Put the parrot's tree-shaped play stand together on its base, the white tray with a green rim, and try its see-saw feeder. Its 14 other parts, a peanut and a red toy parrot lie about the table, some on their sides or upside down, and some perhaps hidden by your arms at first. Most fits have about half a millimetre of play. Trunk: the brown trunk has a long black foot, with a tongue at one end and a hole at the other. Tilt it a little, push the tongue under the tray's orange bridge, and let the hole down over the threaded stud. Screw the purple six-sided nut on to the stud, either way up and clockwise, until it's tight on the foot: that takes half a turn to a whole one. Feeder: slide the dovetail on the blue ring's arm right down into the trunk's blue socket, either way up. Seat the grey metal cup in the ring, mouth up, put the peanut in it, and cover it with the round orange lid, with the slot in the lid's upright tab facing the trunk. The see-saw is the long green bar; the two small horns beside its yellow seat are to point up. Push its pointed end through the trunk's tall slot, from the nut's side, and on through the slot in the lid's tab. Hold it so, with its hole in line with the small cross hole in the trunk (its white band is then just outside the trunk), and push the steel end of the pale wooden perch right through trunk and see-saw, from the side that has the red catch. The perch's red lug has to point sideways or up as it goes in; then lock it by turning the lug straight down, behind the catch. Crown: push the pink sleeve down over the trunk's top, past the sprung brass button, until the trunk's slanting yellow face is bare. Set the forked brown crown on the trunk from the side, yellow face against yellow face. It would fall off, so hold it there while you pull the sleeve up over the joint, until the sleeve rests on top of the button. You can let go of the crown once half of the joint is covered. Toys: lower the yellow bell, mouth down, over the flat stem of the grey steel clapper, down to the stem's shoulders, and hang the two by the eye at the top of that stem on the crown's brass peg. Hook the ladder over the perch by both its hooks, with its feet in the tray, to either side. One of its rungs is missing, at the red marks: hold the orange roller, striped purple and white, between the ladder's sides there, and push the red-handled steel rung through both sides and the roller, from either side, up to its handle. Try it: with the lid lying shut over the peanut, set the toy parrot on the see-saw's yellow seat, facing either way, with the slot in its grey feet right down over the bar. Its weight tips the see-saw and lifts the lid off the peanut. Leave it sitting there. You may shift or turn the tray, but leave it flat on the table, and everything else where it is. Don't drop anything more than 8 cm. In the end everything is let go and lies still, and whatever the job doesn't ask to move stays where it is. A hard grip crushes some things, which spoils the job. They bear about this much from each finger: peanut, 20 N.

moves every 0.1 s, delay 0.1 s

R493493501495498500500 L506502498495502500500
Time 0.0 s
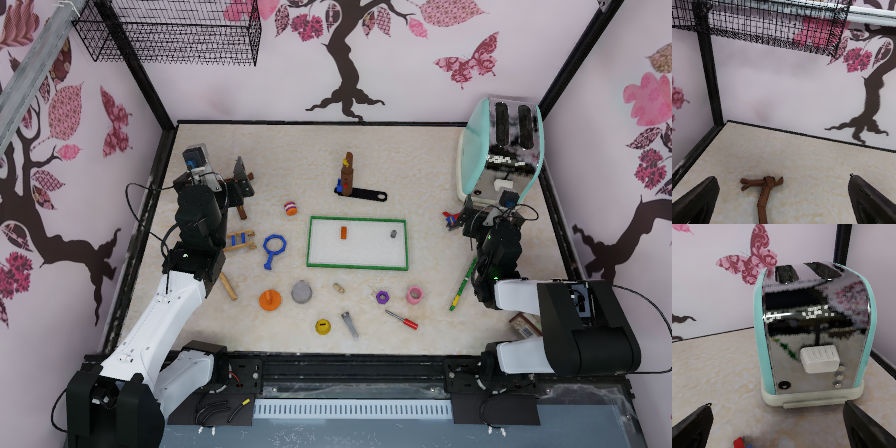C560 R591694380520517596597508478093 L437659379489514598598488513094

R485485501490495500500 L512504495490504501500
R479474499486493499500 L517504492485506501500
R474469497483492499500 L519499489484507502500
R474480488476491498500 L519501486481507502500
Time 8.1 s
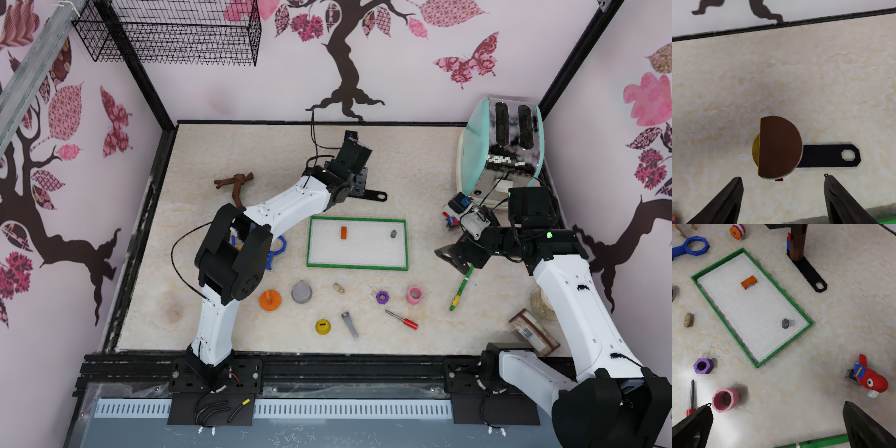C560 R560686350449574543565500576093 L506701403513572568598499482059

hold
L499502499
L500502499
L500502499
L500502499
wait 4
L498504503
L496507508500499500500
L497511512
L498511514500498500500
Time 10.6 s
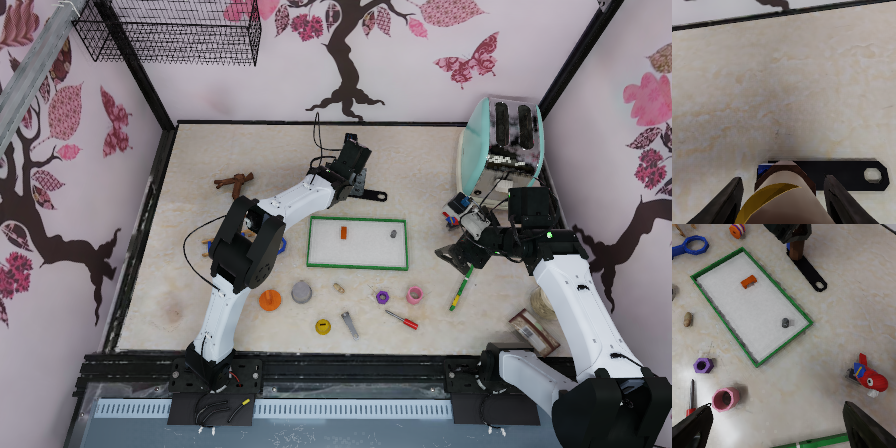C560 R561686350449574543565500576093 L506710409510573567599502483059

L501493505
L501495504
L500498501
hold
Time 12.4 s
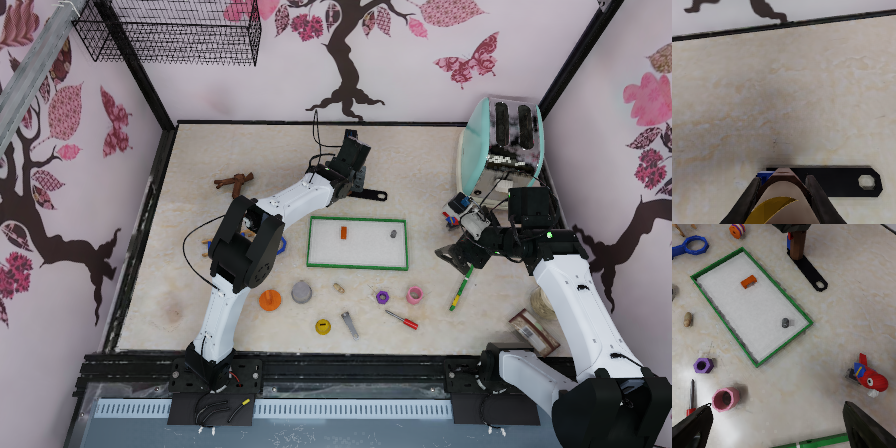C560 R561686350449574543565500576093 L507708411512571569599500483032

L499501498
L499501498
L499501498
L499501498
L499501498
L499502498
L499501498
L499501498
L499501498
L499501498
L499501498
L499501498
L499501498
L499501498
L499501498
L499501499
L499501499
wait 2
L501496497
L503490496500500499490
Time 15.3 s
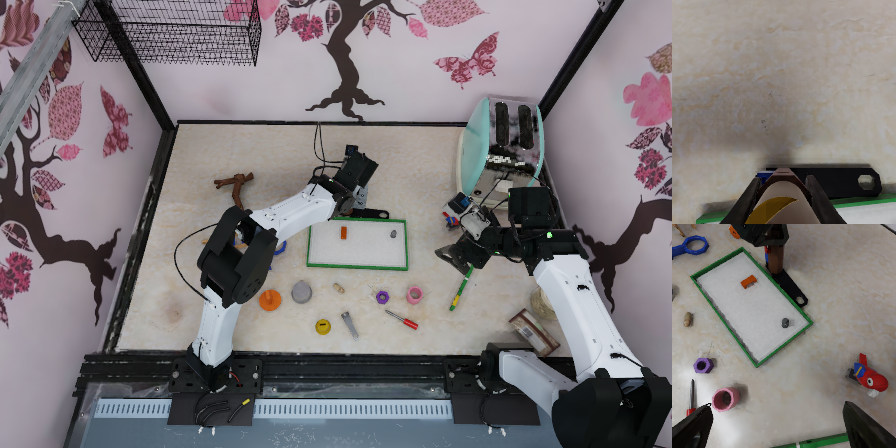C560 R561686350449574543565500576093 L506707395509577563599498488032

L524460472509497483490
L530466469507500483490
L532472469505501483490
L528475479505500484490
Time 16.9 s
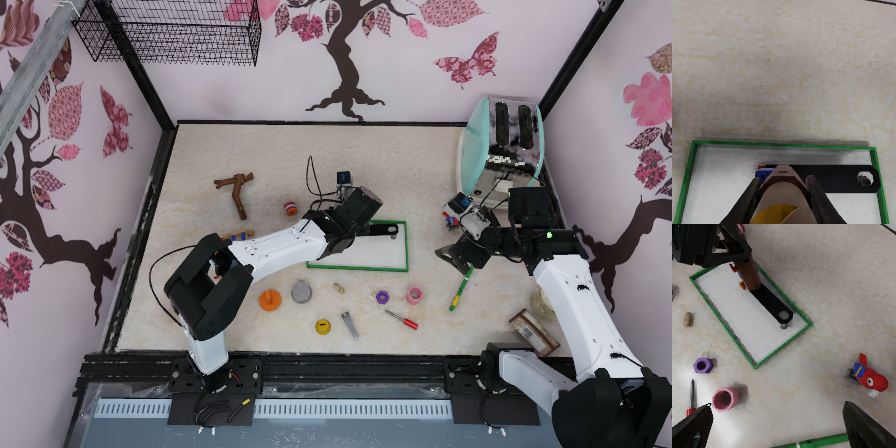C560 R561686350449574543565500576093 L507703375513572568599484498032

L521490502503502489490
L521490502503502489490
L520490502503502489490
L518491503503502491490
L511491506503501494490
L503490510505498497490
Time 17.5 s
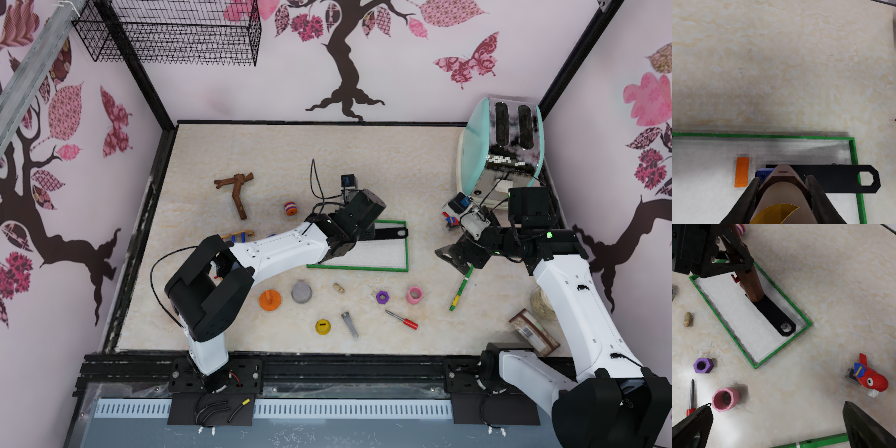C560 R561686350449574543565500576093 L513703372521573565597476495032

L499488513506497499490
L497489513506497500490
L496491511505497501490
L496493509504497501490
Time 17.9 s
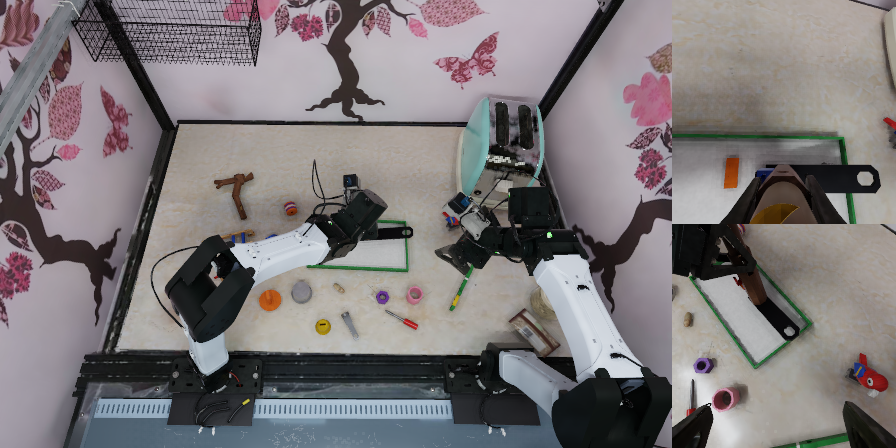C560 R561686350449574543565500576093 L514702373524571566596474494032

L497494507503498501490
L499496504
L501497502
L501498501
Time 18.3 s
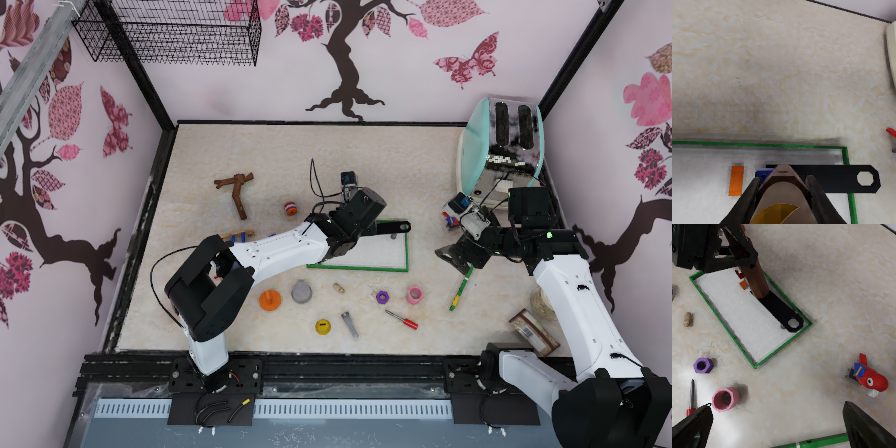C560 R561686350449574543565500576093 L513701375521569569597474496032

hold
hold
hold
hold
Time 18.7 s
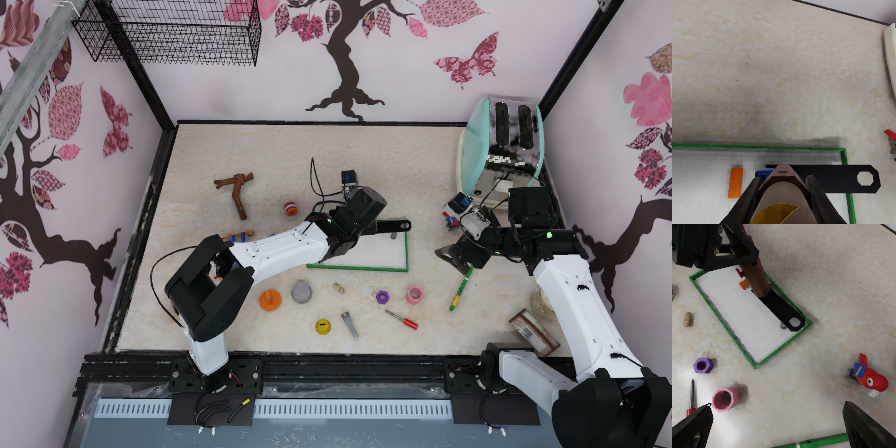C560 R561686350449574543565500576093 L513700375521569569597474496032

L498504500
L497506500499501500490
L496509499498501500490
L495512497497502500490
L496515495496502500490
L496518493496503500490
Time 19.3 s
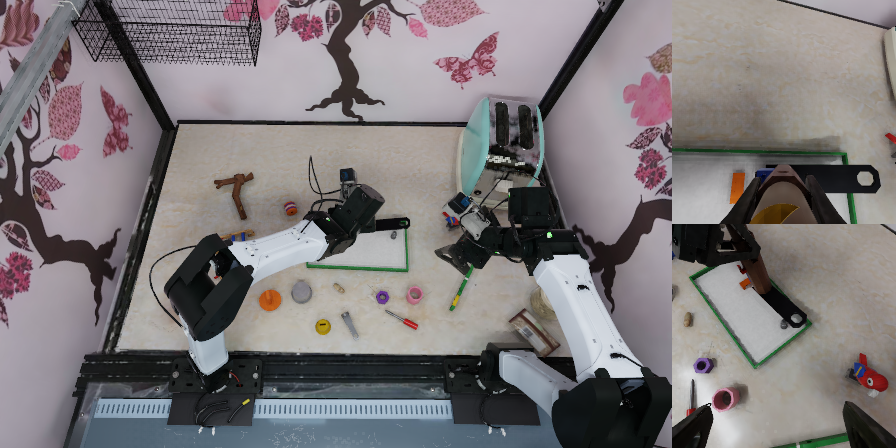C560 R561686350449574543565500576093 L512700377522568570596474496032

L495520492496502501490
L495521492496502501490
L496517493496502501490
L497514494497502500490
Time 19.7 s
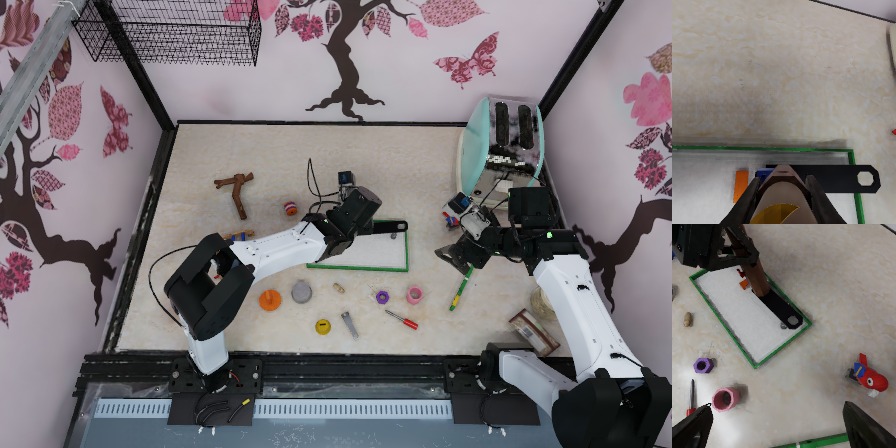C560 R561686350449574543565500576093 L511703376522570569597474495032

L498511495497502500490
L498511494497501500490
L498511494497501501490
L498511494497501501490
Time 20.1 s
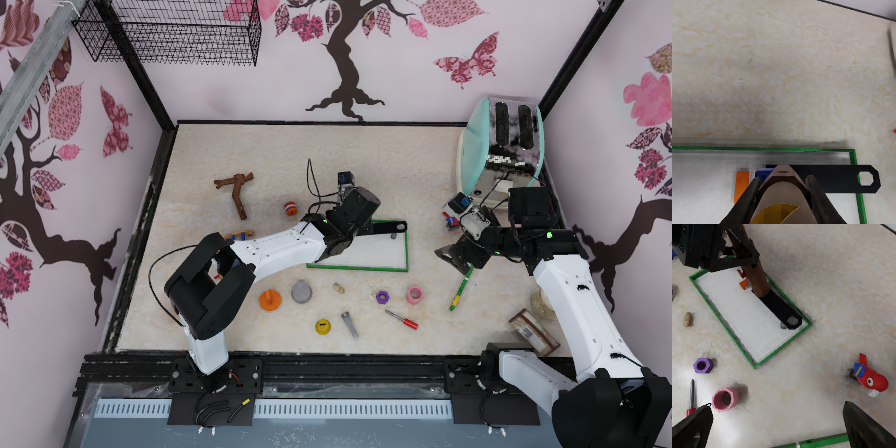C560 R561686350449574543565500576093 L511704376522570568596474495032

L498510494
L499507495
L500504497
L499504497
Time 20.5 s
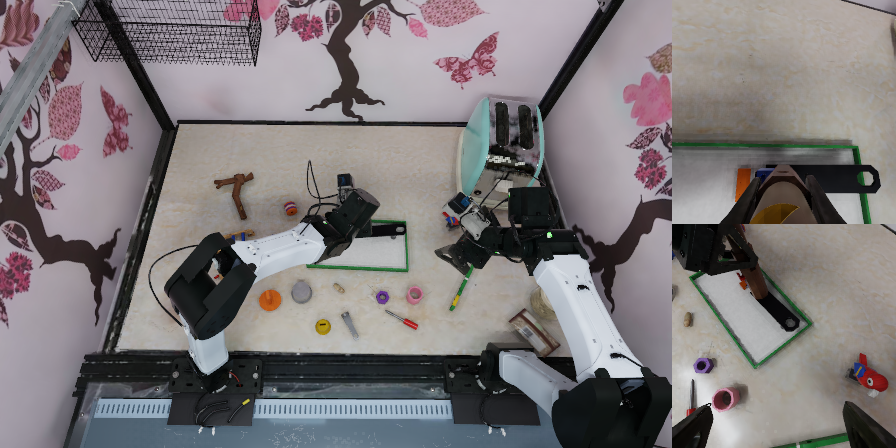C560 R561686350449574543565500576093 L511705376522570567597474495032

L499504497
L499504497
L499504497
L499504497
L499504497
L499504497
L499504497
L498504498
L498504498
L500500496
L503496493
L500499494498499501490
L499502495
L498502495
L498502495
L498502495
L498502495
L498502495
L498502496
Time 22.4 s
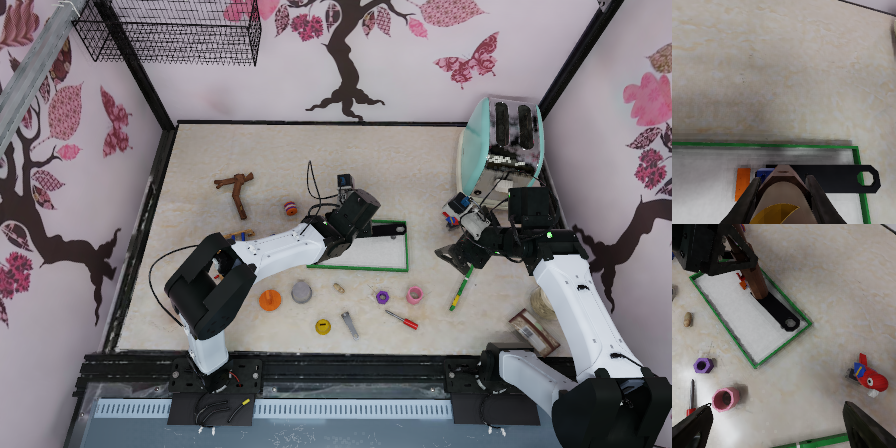C560 R561686350449574543565500576093 L511705376522570568597474495032

L498502496
L498502496
L498502496
L499502496
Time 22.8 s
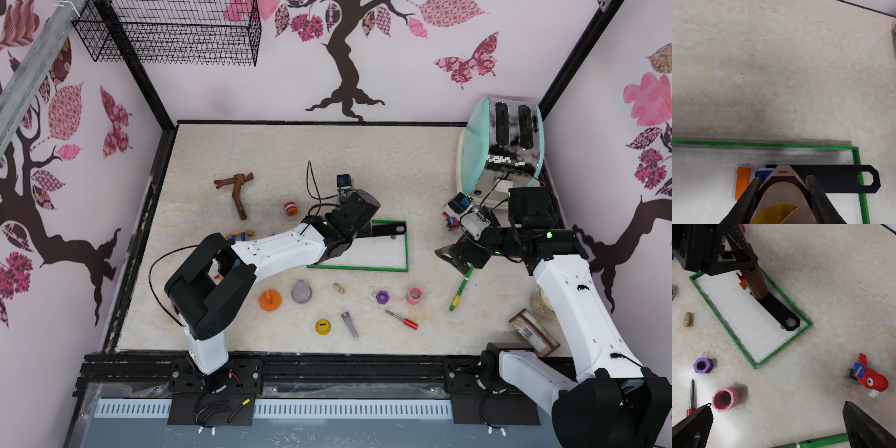C560 R561686350449574543565500576093 L511705375522570568596474496032

L499502498
L499502499
hold
hold
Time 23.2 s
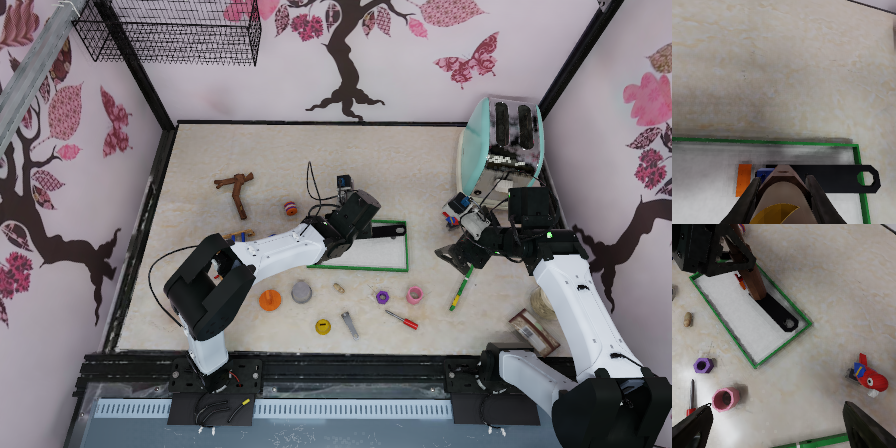C560 R561686350449574543565500576093 L511705375521571567597474496032

L497500501
L495500502
L493500502
L493501502499501502490
L490501502499501504490
L487502503500500505490
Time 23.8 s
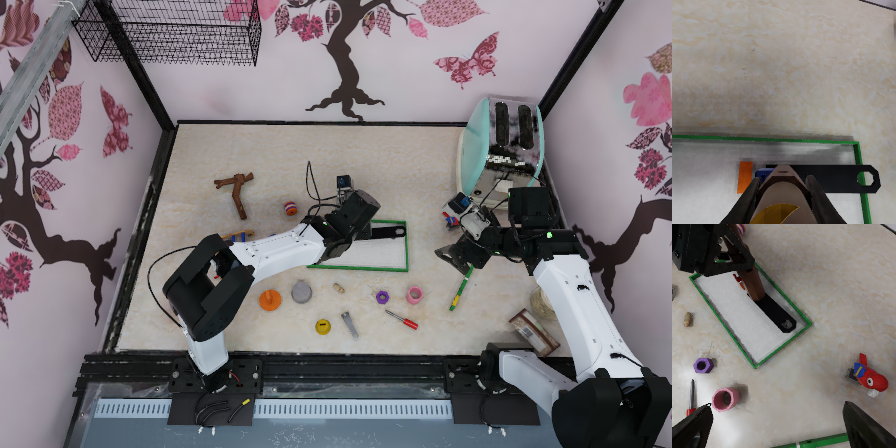C560 R561686350449574543565500576093 L511705374522572566597474496032

L488501504501500505490
L490501504501500504490
L490501504501500504490
L490501504501499504490
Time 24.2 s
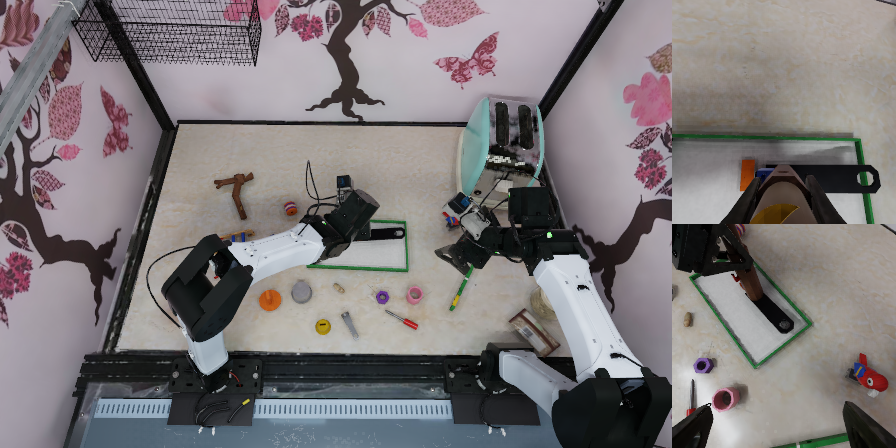C560 R561686350449574543565500576093 L510705374522573565597475495032

L491501505501499503490
L491501505501499503490
L491501505501499503490
L492501504501499503490
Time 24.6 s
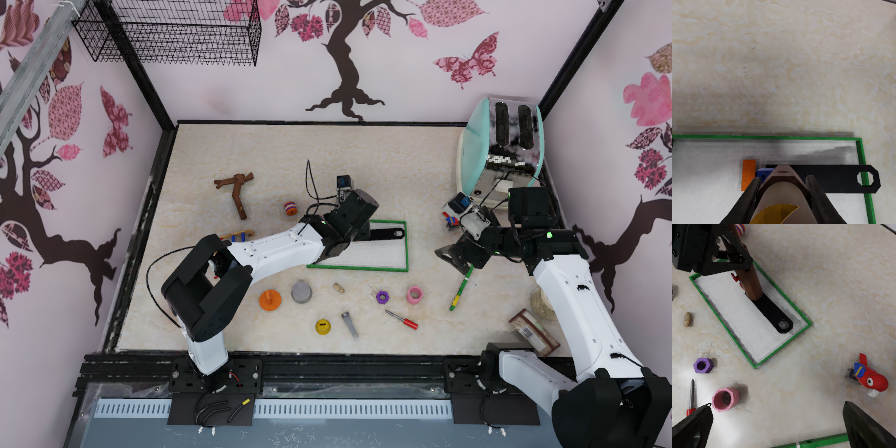C560 R561686350449574543565500576093 L510705374522573565597476494032

L492501504501498503490
L492501504501498503490
L492501504501498502490
L493501504502498502490
L497499504501498500490
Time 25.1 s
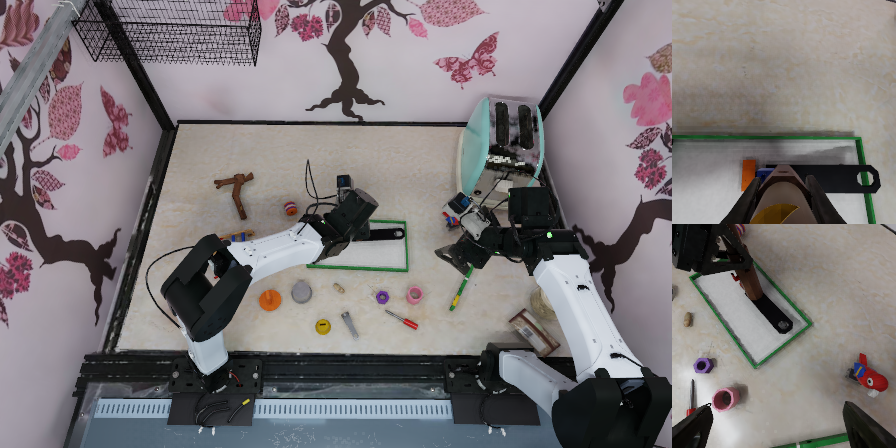C560 R561686350449574543565500576093 L510705374522573565597476494032

L500498505501498498490
L501497505501498498490
L504498504501498498490
L507498503
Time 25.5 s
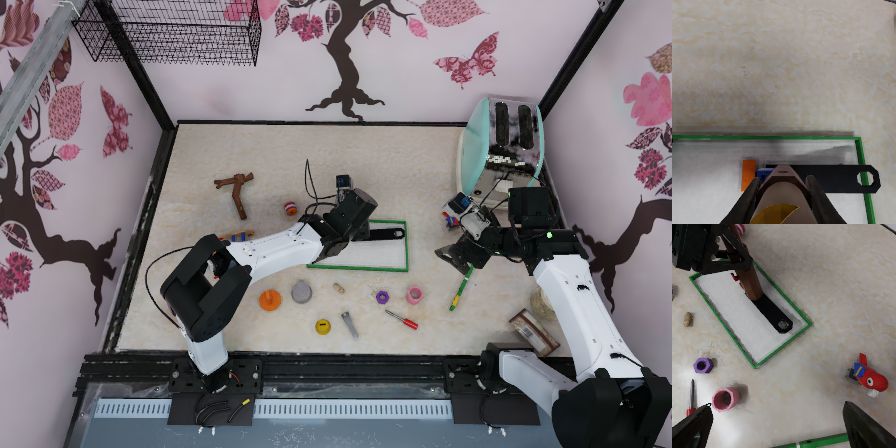C560 R561686350449574543565500576093 L510705374523573565597475494032

L508498503
L510498503
L513498503
L513498503
L513498502501498498490
L512498502501498497490
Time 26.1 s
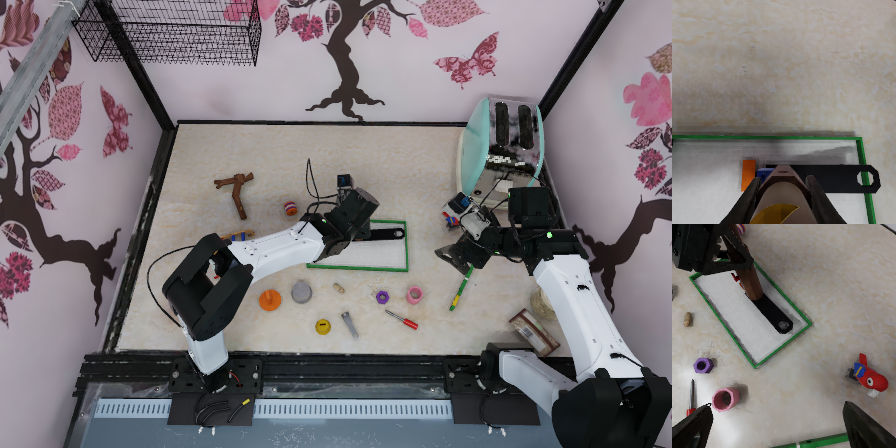C560 R561686350449574543565500576093 L510705374522573564597476494032

L512498502501499497490
L512498502502499497490
L512498502501499497490
L511498502501499496490
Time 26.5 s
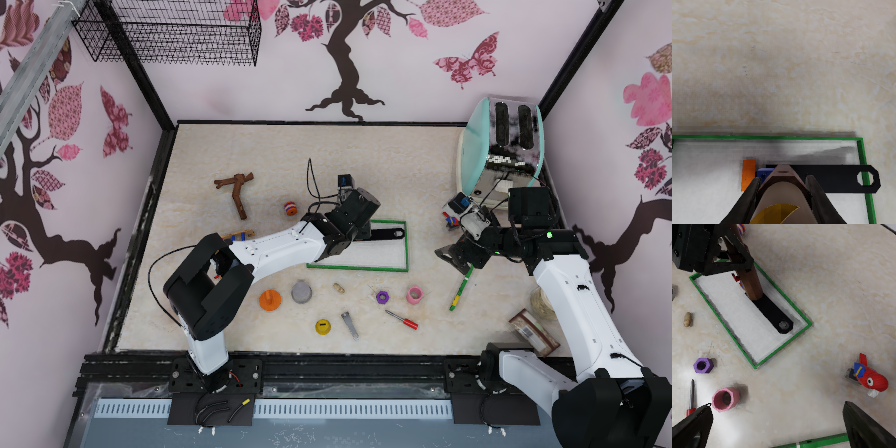C560 R561686350449574543565500576093 L510705374521574565597477495032

L511497502501500496490
L511498501501501496490
L511498501501501496490
L509498501501501496490
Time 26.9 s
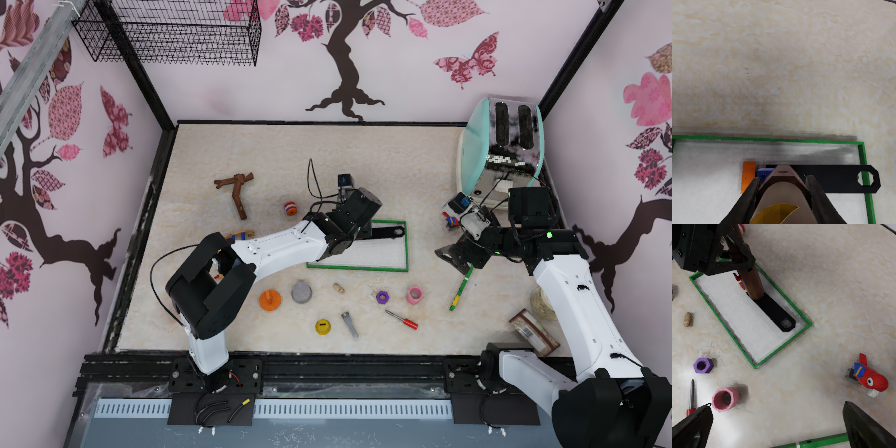C560 R561686350449574543565500576093 L510705375519573565597477497032

L509498501501501497490
L508498500501502497490
L507498500500502497490
L506498499500502497490
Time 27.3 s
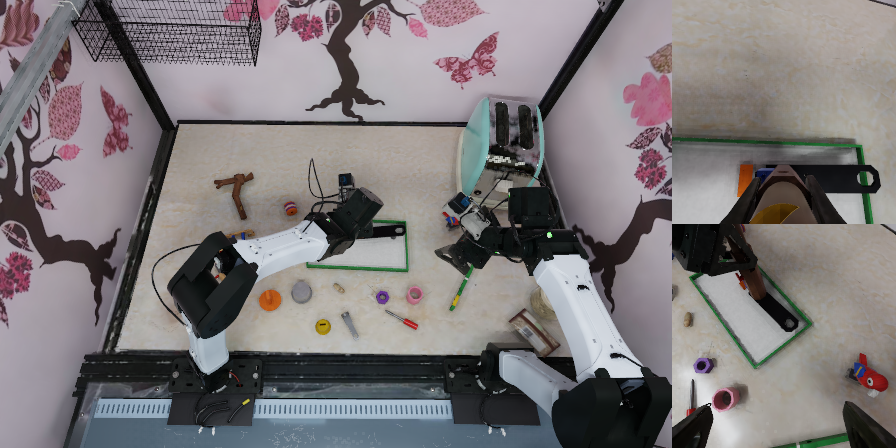C560 R561686350449574543565500576093 L511705375519573566597477497032

L505498499
L504498499
L504498499
L503498499
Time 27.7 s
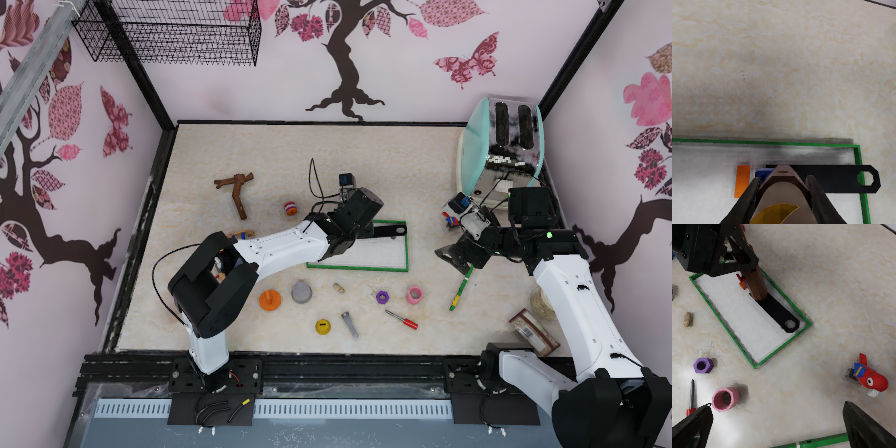C560 R561686350449574543565500576093 L512705375520572566597476497032

L501498499
hold
L499498500
L499498500
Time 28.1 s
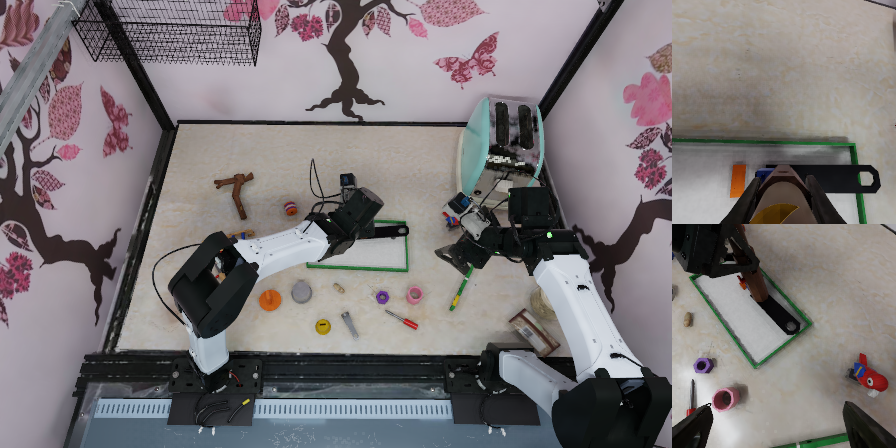C560 R561686350449574543565500576093 L512705375522572565597474496032

L499498500
L499498500
L496498498
L494497497
L493500497
L492502497
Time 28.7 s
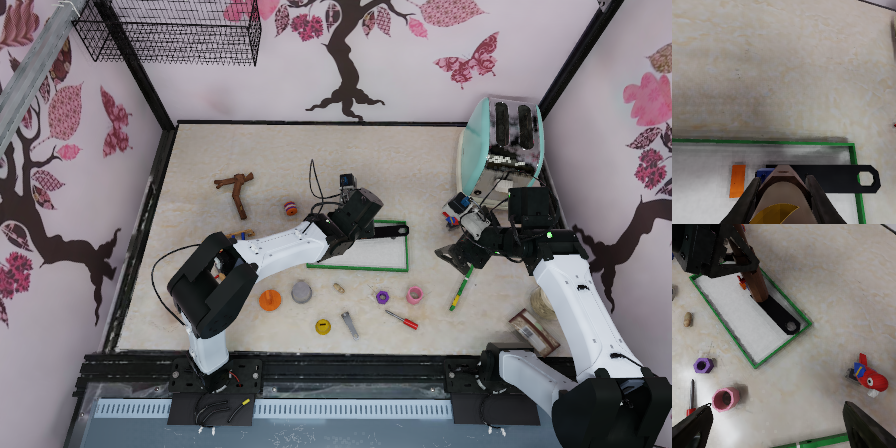C560 R561686350449574543565500576093 L512705375523572566596474496032

L493502498
L493502498
L494502498
L494502498
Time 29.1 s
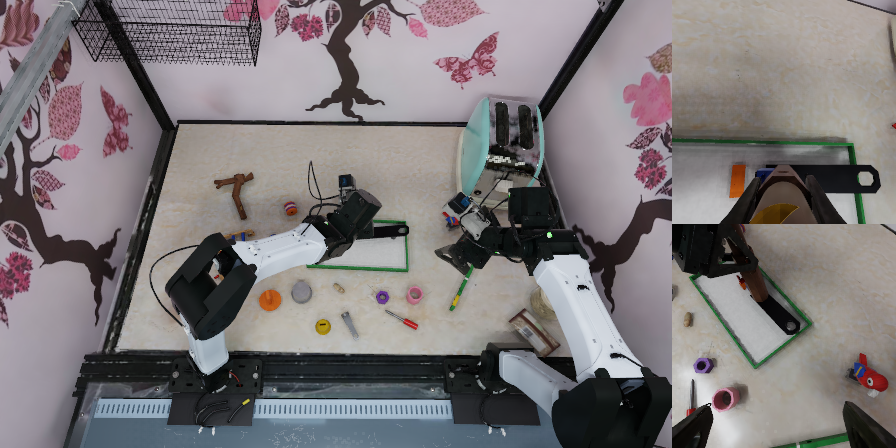C560 R561686350449574543565500576093 L512705375523571567596473495032

L493502498
L493502498
L494502498
L495502497
L495503497
L496503497
L496502498
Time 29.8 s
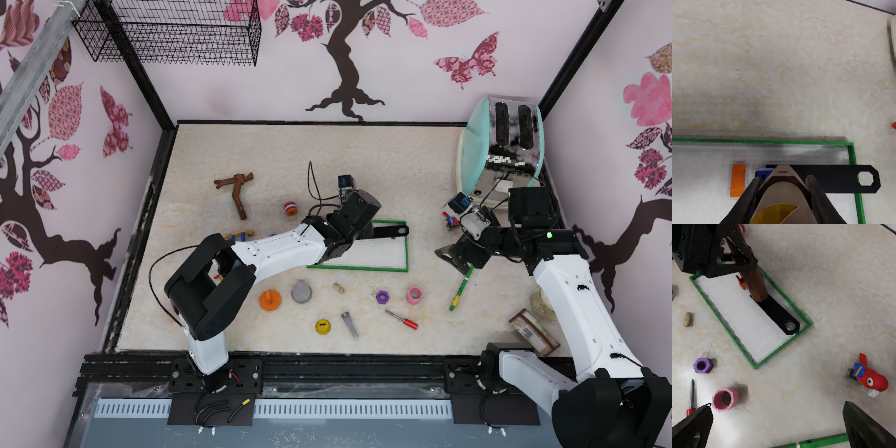C560 R561686350449574543565500576093 L512705374524571567596472495032

L496502498
L497502498
L497502499
L498502500
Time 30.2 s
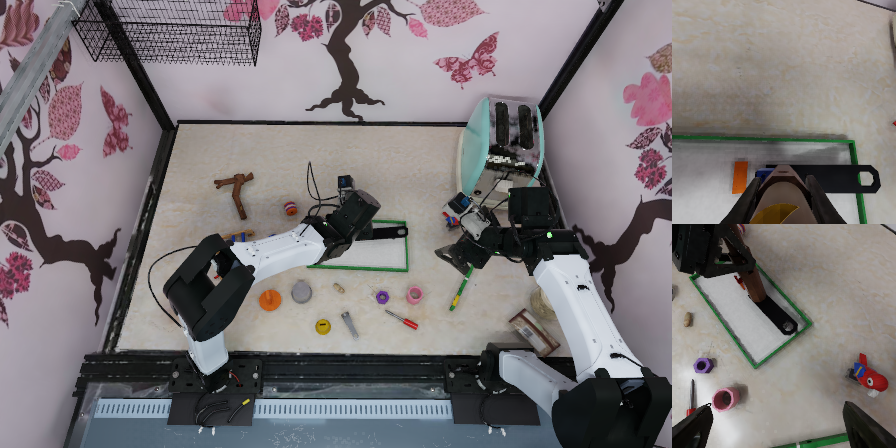C560 R561686350449574543565500576093 L512705374523571566596473495032

L499502500
L499502500
L499502500
L499502500
L499502500
L499502500
hold
L500499502
L500497504
L499499504
L499502504
L499502504
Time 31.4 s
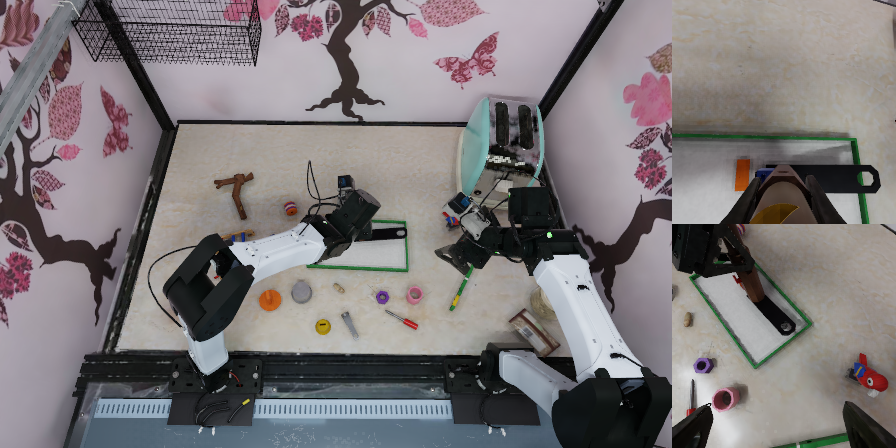C560 R561686350449574543565500576093 L511705374523573565596474495032

L499502504
L499502504
L499502504
L499502504
L499502504
L499502504
L499502504
L499500504
L500498505
L500498506
L500497508501498500490
L499499508
L499502508
